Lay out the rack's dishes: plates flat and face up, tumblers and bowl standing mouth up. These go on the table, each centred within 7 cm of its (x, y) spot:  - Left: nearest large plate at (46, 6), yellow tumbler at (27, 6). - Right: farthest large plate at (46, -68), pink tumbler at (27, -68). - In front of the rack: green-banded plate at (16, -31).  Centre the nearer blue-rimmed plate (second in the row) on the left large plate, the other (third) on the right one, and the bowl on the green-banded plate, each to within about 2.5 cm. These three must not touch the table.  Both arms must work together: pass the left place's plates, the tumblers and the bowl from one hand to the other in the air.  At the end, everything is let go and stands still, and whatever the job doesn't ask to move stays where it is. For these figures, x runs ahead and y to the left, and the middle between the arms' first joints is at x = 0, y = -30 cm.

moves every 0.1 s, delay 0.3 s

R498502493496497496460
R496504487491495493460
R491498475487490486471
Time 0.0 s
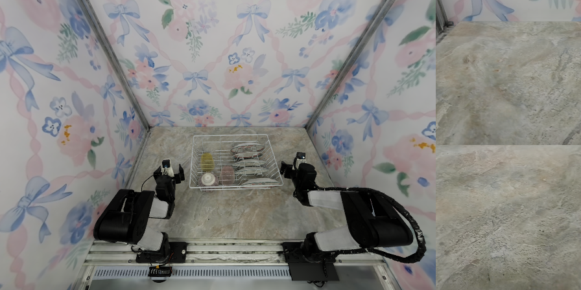C552 R601678362518542589598495482094 L438674354480523595598508518095

R487490466485486482491
R479480454484480476495
R475477446482477471500
R473473440482475468500
R474470438482475465500
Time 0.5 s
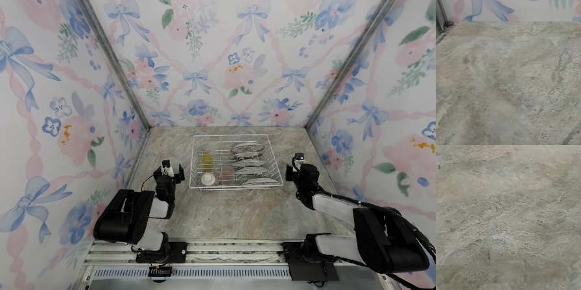C552 R598671354514547587598479495046 L438674354480523595598508518095

R477462439485475465500
R480458438487475464500
R484459437488474464500
R486460437489474463500
R487463442491473465500
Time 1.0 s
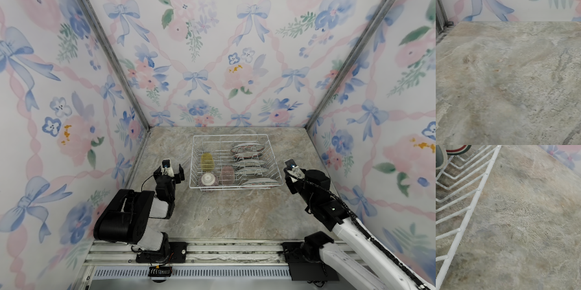C552 R582651333499551586579447532046 L438674354480523595598508518095

R487465446493472467500
R488475458494475472500
R486483468495477476500
R484500481495483480500
R481508489495486484500
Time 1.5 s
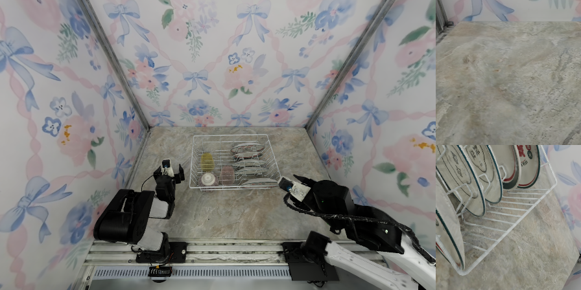C552 R568631310478558579535430562046 L438674354480523595598508518095

R483517499496492488500
R485519506496496492500
R491518507497498495500
R495517507497500497500
R497509505
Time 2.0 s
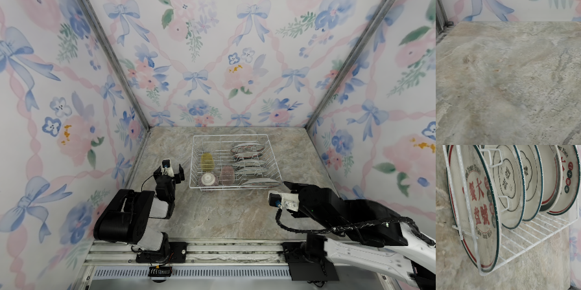C552 R560634306477568569509430571046 L438674354480523595598508518095

R497503503
R497500502
R499501501
hold
hold
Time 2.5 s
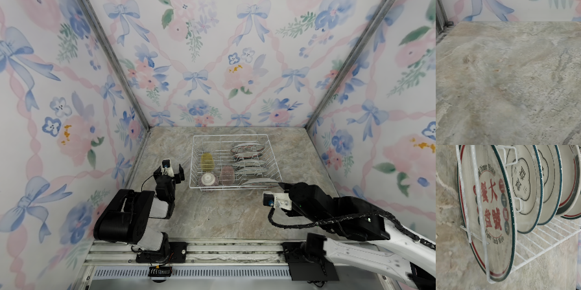C552 R559639307479571567507432573046 L438674354480523595598508518095

hold
hold
hold
R495502507501499501500
R490505514502497502500
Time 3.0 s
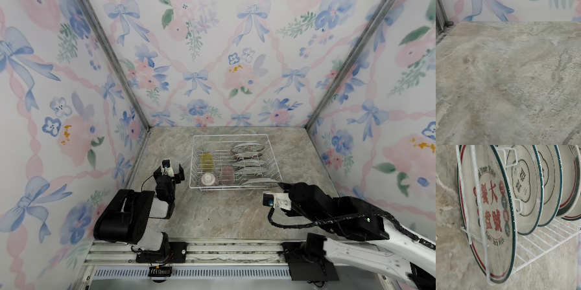C552 R559639307478571567507432573046 L438674354480523595598508518095

R488512522501497503500
R486516528501497503500
R486519529501498503500
R485520529502498503500
R486519525502498503500
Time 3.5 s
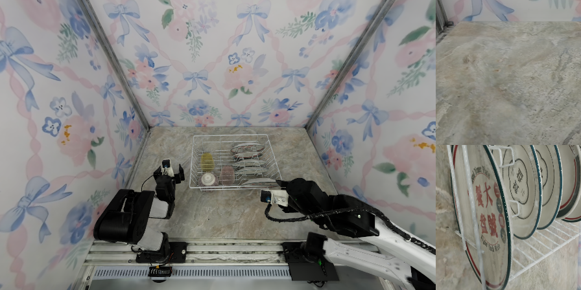C552 R558643313480571568508432573046 L438674354480523595598508518095

R488517523501498502500
R492511516501498502500
R495508511500499501500
R496504505
R496501502
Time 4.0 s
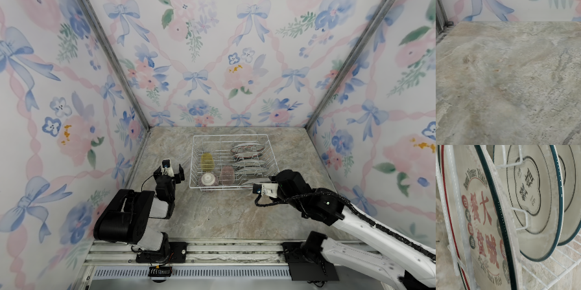C552 R556654323482573566508434575046 L438674354480523595598508518095

R497500501
R497499500
R498500500
hold
hold
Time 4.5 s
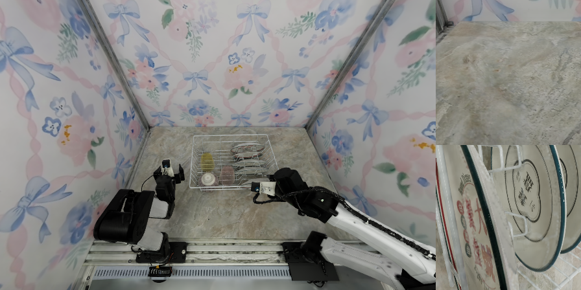C552 R556656324482573566508434575046 L438674354480523595598508518095

hold
hold
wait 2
R500500500500500500460 L500500500500500500461
R500500500500500500460 L500500500500500500461
R500500500500500500476 L500500500500500500480
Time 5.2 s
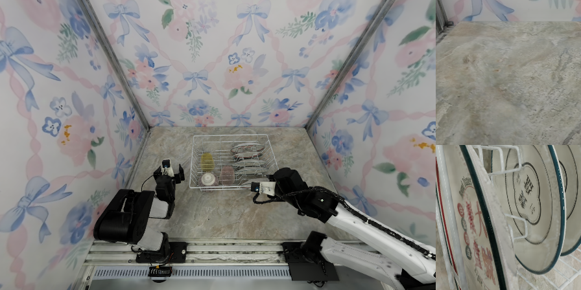C552 R555656324481573566508434575046 L438674354480523595598508518095

R500503497499500499495
R500503497
R501503497
R501491498499501501496 L508505496496506496500
R501479498500501502496 L517511491492511491500
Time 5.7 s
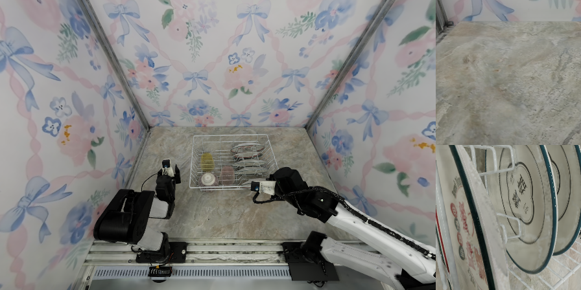C552 R555655325481571568507432573005 L438674354480523595598508518056

R501459498502502503496 L530510480489520482500
R500440498504502505496 L540508470487526475500
R500430498505502505496 L550498456485533466500
R500430498506502505496 L560492446483538459500
R496433499505501506496 L564480437482541456500
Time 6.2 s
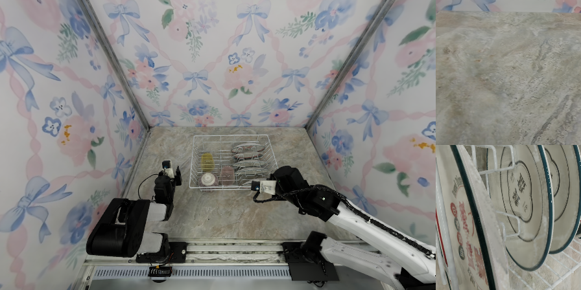C552 R556650324482573566508434575005 L443673350496529596600497505056

R494434499504500508496 L565474431481544455500
R486434502500499515496 L559468434482542459500
R479434505496499522496 L552455440485539463500
R467440511489499530496 L543447453490532472500
R460447515483499535496 L535446463494526478500
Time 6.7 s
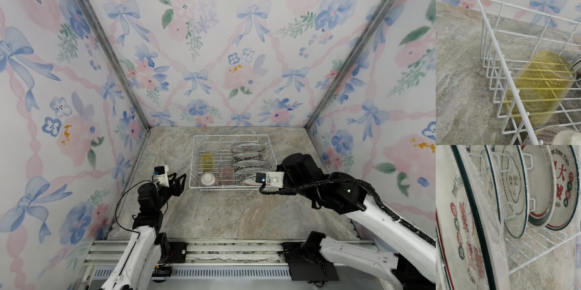C552 R554631322479575563509438578005 L460659331548523584582453467056

R451457521476499540496 L526451480499518486500
R445462524471498544496 L519454493502512491500
R444467528470497545496 L514463503504507495500
R446468529471496545496 L511468508506504498500
R453473526475496540496 L507478506506502499500
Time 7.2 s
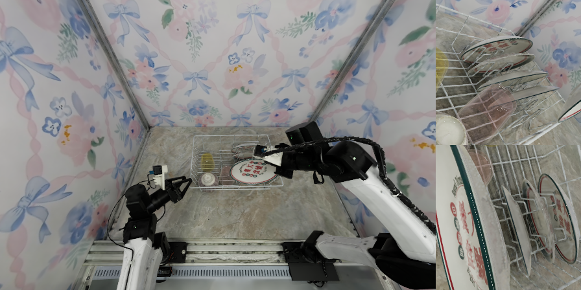C552 R542620330456580541531471591005 L472641320573511567555434450056

R459476525478496536496 L504482504505501500500
R466478520484497529496 L501484502505500500500
R471479518488497525496 L501485501504500500500
R479480513494497519496 L501486501504500500500
R484482511498497515496 L501486501504500500500
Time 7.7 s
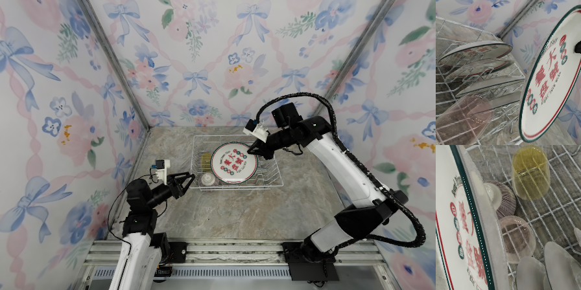C552 R530626343432573512540523589005 L474636322576508564552433447056

R488476506502497513496 L501488501504500500500
R489471504505496513496 L501493501
R489467501507495513496 L500498500
R489466501507495513496
R489466501508495513496
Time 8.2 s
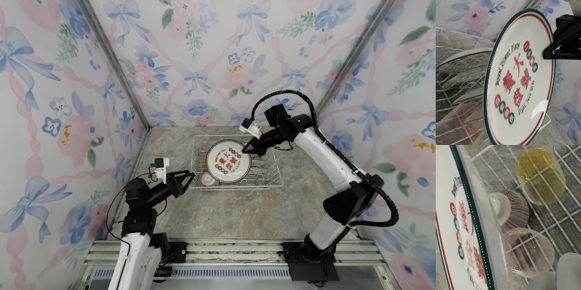C552 R527632347429571505542536583005 L475633322576506564552435444056

R489466501508495513496
R490470500507495512496
R492476498505496509496
R495484496503497506496
R497490496502498504496
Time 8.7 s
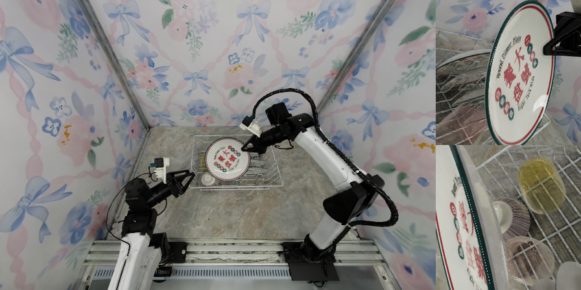C552 R526627349425566506539535585005 L475633322576506564552435444056

R499494496
R501496497
R502497497
R502499497
R501501498
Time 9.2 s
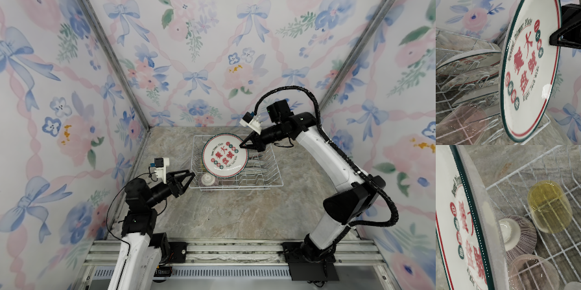C552 R524624348421561506534536587005 L475633322576506564552435444056

R501504499
R500505500
R500506500
R500504501
R500504501
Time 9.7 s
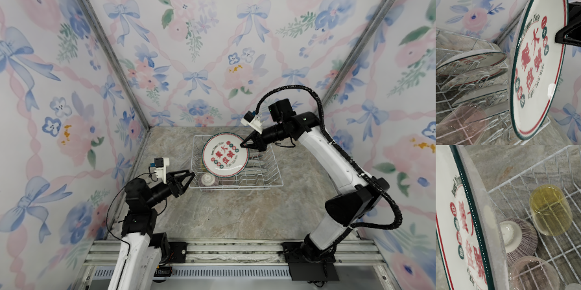C552 R524622348421561506534535587005 L475633322576506564552435444056

R500502501
R500502501
R500502501
R500502501
R500502501
R500502501 L503498507501498500500
L506496515502496500500
R500502501 L512495523502496500500
R500502501 L516495528502495499500
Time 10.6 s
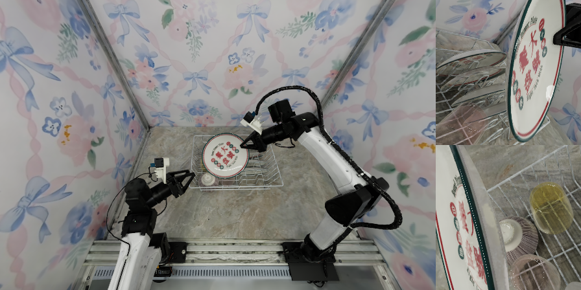C552 R524623347421561506534535587005 L475633322576506564552435444056

L519493530503495499500
L520490529505495499500
L518488526505495499500
R501502501 L517489523505496499500
L512488517505497499500
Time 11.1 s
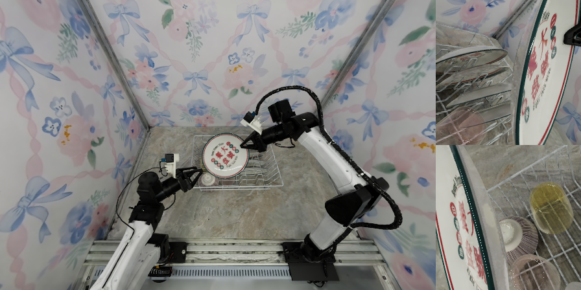C552 R524623347421561506534535587005 L484636329578509562551433446056

L509490513504498499500
L504490509503497499500
L502490507503498499500
L500490506503498499500
L500491505503498499500
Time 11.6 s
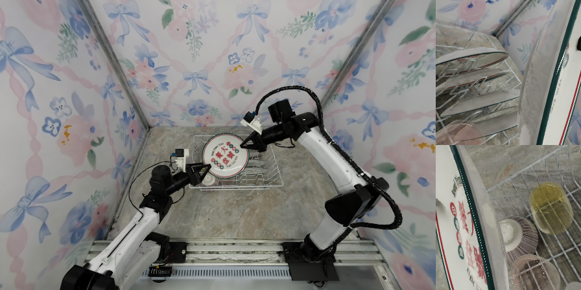C552 R524623347421561506534535587005 L490637334578510561550433446056

L499492505503498499500
L499492505503498499500
L499493504
L500495503
L500498501
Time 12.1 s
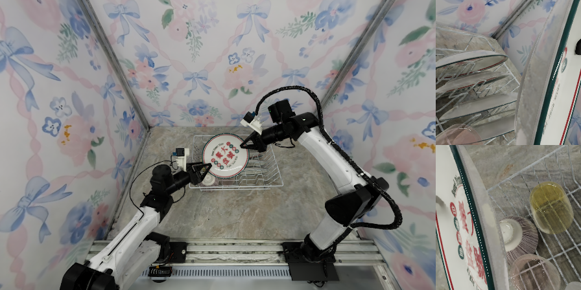C552 R524623347421561506534535587005 L490636335578508562551433445056

hold
hold
L500501500499500501460
L500501500499500501460
L500501500499500501464
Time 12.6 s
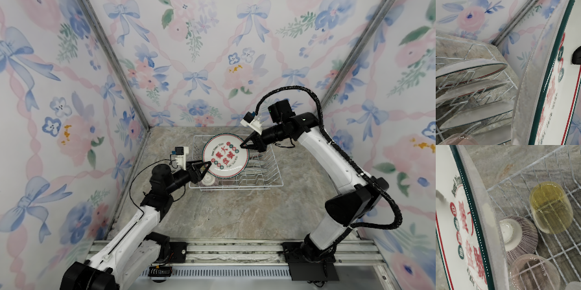C552 R524623347421561506534535587005 L490635336577507563551434445056

L500503499499500501483
L500505499
L499504500
L499504499
L499504499
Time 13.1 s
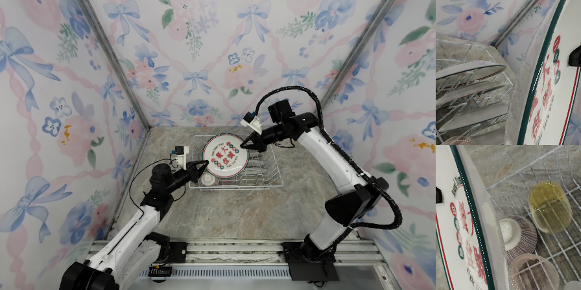C552 R524623348421562506534535587005 L490634336577506563551435444005

L499504499
L500503499
L500503499
L500503499
L500503499
L500503500
L500503500
L500503500
L500503500
L500503500
L500503500
L500502500
L500503500
L500503500
L500502500
L500503500
L500502500
L500502500
L500502500
L500502500
L500502500
L500502500
L500502500
L500502500
R501499498499499500532 L500502500
R502499496499499499532 L500502500
R510496494498499498522 L500498500
R517497491496499496500 L500475502509500497496
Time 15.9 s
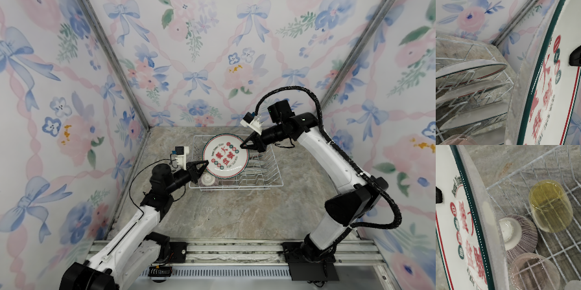C552 R524623348421561506534536587014 L490635336577508563552434446005

R526497492497501492500 L497459505514498493496
R531500493498502489500 L493455508514495491496
R530510492503503482500 L482453511513489486496
R529518491508504475500 L470452514512483482496
R530526487516505466500 L456467520504475479496
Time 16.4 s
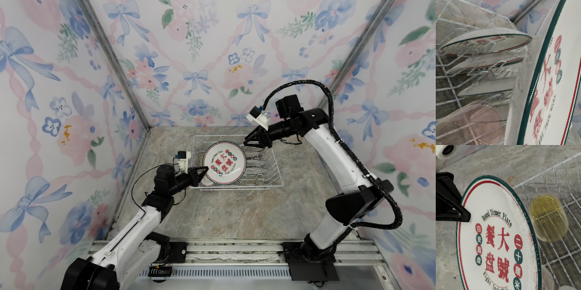C552 R530615348418557509531530590035 L489645335575519563555429456004

R533526484522506460500 L447484523496470478496
R532529478528506454500 L439502528487465476496
R534529481532507451500 L433513531483461474496
R533532483534508450500 L430507534484460473496
R533531487536508451500 L428502536486459472496
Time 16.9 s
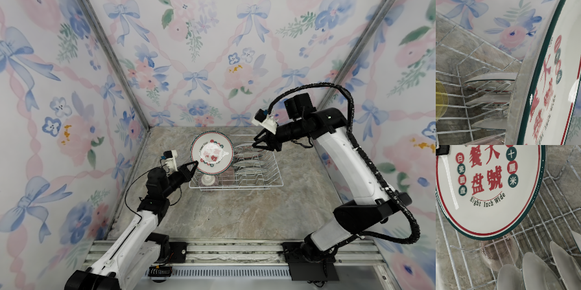C552 R537615342436572525535498594035 L473644342555515582552417481004

R531531490534508454500 L429504535488459473496
R529529493533507458500 L430501535491458474496
R525527497530506463500 L437501536495461478496
R521526498526505468500 L442505535497464481496
R517527503520505474500 L457511531500472486496
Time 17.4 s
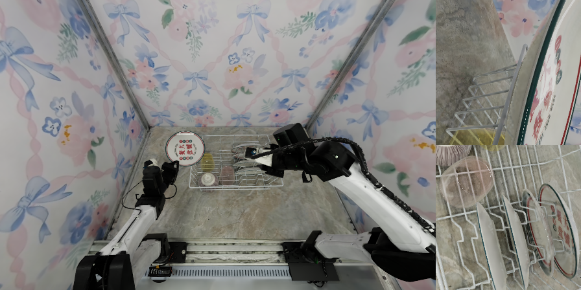C552 R541626327469579553516449585035 L447660352513537592523408533004

R513529506515504478500 L468515527502479490496
R511531512508505483500 L483518518504488495496
R509532514504505487500 L491517514506493498496
R511528515502506488500 L496510510506497500496
R514527512501506487500 L498510506505498500496
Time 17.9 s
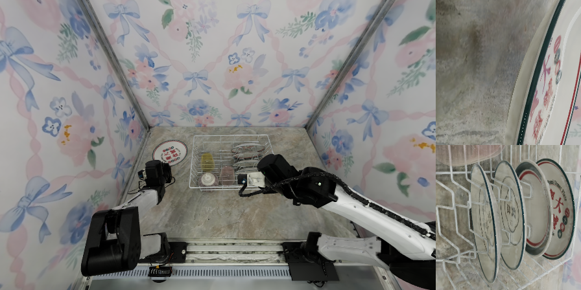C552 R542638324484574565497434575035 L433680356491558581494418557004

R514521509501506488500 L498498507506498500496
R513516505502505490500 L497489510509498501496
R513514504502505490500 L497489508508498500496
R514513503502505490500 L497488508508498501496
R514512503502506490500 L497488508507498501496
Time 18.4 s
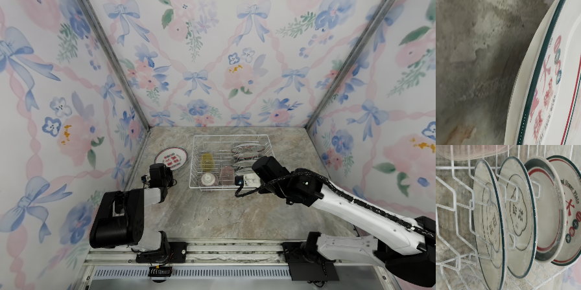C552 R541642327486575565495434575035 L432689356490561578492421561004

R514512503502506490500 L497488508507498501496
R514510503502506491500 L496488508507498500496
R514507503502505492500 L497488508507499500496
R512502503503505494500 L499489508506500500496
R509500502502503496500 L500491506505500501496
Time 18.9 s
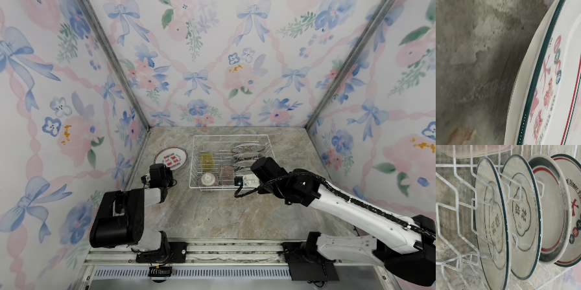C552 R542645327490576564493435576035 L432688356489560579492420560004

R506500501501502497500 L500494504503500500496
R503500500 L499497502
hold
hold
hold
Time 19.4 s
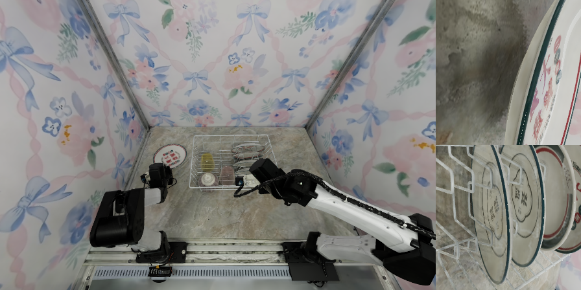C552 R545646328496575566493433574035 L432686358489556582491417555004

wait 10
R496502506501500502500 L501501501501501500496
R493506512501500503500 L501501502
R492513520501501504500 L500503502502500501496
R492519526501502503500 L500503503503500501496
R494525527 L499504503504500501496
R494528526 L499507502503500501496
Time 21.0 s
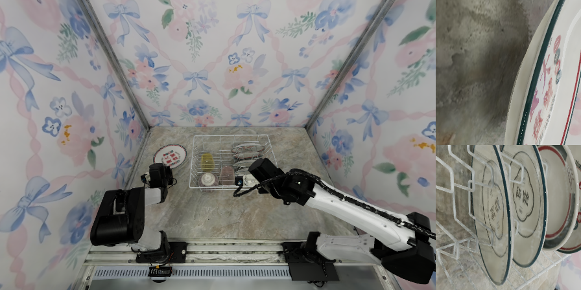C552 R544647330497575566494434575035 L432687358489557582491418556004

R496526523 L500508500
R496523521501499502500 L500509500
R497518515501499501500 L500507499502500501496
R499515510500499500500 L500509497500500500496
R499510505 L501507495
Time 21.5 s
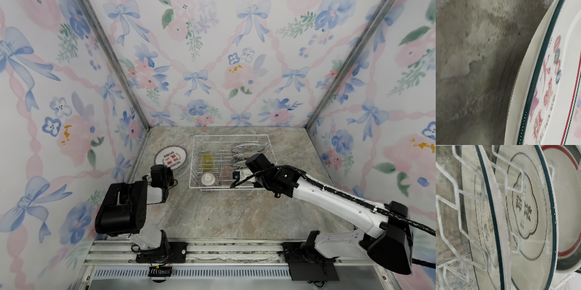C552 R544657339499576565496435576035 L432691359489556582491417555004

R500507503 L500507494
R499506501 L501507494
R500505501 L501507494
R500506500 L501506494
R500506500 L500506494
